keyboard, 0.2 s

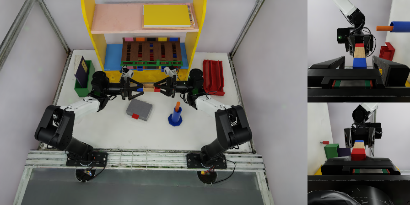R 21 712 486, -100 1 1, -1 -100 2, 24. L -51 709 468, 100 0 -1, 0 100 -1, 55. Camera 969, 1 87 49, 100 -1 0

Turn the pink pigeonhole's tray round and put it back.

R> d1 r1 x6
